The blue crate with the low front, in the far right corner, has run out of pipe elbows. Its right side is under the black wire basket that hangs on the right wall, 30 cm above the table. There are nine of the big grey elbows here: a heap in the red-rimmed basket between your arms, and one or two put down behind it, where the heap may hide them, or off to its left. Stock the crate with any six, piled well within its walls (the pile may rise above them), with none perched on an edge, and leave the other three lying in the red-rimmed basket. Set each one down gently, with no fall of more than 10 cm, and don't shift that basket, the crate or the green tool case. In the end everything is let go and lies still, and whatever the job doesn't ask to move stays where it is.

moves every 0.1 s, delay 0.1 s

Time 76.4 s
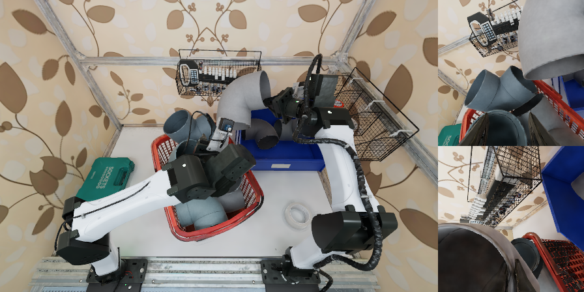C551 R539595375443535574545589492008 L489596339492521597594535500045

R504501499498502499493 L490496497502497503500
R504501499498502499493 L491495498502497502500
R504501499 L492495498502497502500
R503500499 L493495498502498502500
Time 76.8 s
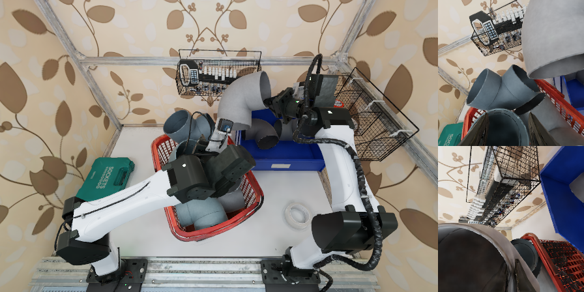C551 R539595375444536574546588492008 L488596338491521597593536501045

R503500499 L495496498
R502501500 L496497499
R502502500 L498499500
L500502500
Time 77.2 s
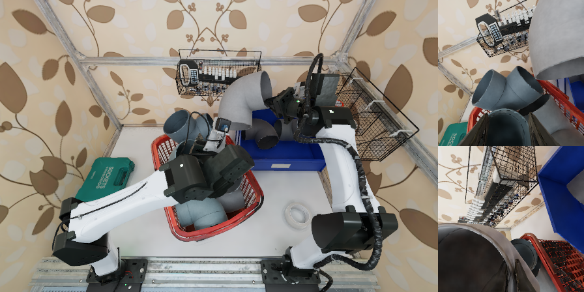C551 R540595375445537575546588490008 L486594338489519598593536503045

L502505501
L503505501
L503504501
L502502501
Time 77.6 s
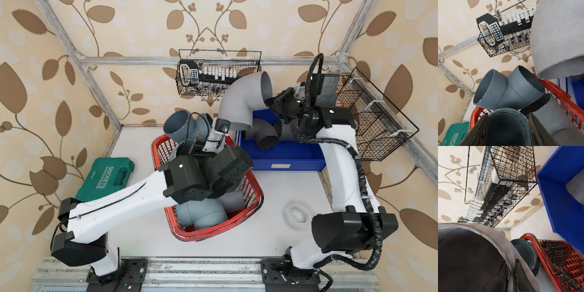C551 R540595375445538575546588490008 L486594338489519598593538503045

L502502501
L502502501
hold
hold
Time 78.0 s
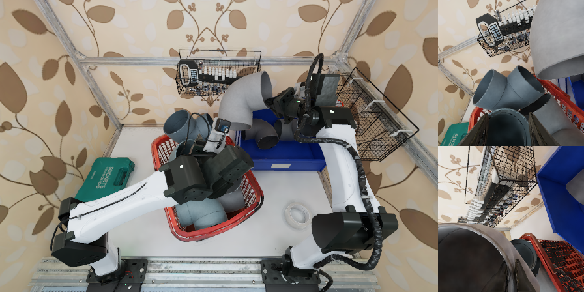C551 R540595375445538575546588490008 L486595338489519598593537503045

R512506497500500492493
R525511495501500484493
R535514493502500478493
R540515493502501474493
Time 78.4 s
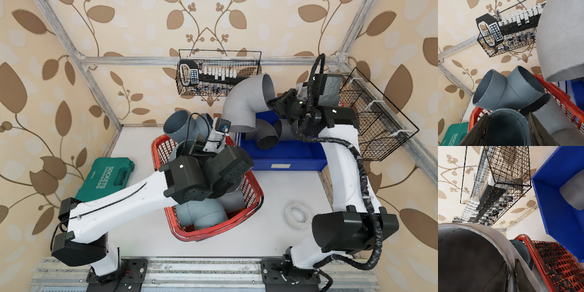C551 R544597374448541575553584490008 L486595338489519598593537503045

R538513496503502472493
R537511500504503472493
R535511505505505472493 L488506503495504495491
R534512509505507472493 L474511505490509490491
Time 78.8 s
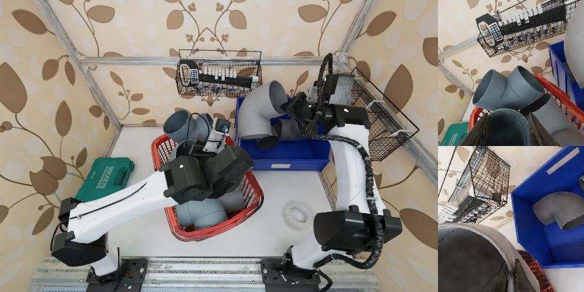C551 R556600374462550578572569491008 L486595338489519598593537503043

R530518512504508472493 L461512504488511489495
R528524515504510472493 L455502504489511486500
R521532517501509477493 L461499502491511485500
R512533517500508481493 L467506502491511488500
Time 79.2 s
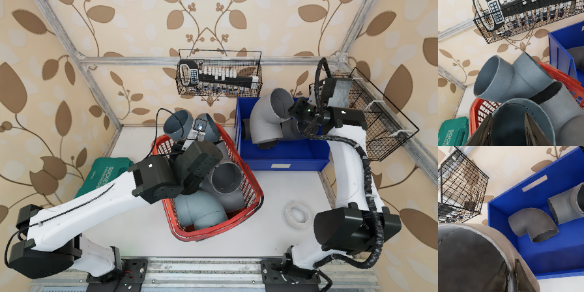C551 R566608377482556581587548486008 L472599340497531595595530493036

R501529519500506486493 L469513503491512491500
R496531522499505490493 L470516503491513492500
R494534524498505493493 L469514502492513491500
R493537524497506495493 L470510501492514490500
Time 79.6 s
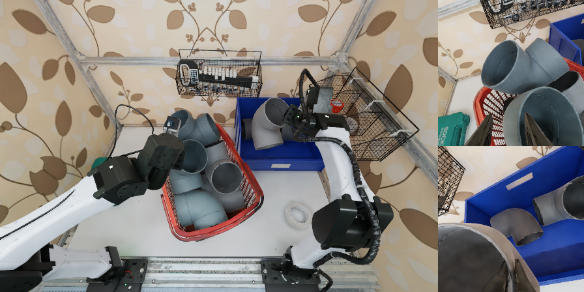C551 R566619381493561579591536480008 L457604342506540592596521484036

R491537522497506497493 L471510501493514490500
R489535522498506499493 L472511501493515490500
R488535519498505500493 L474513500493515491500
R487536517497505501493 L476512500494516491500
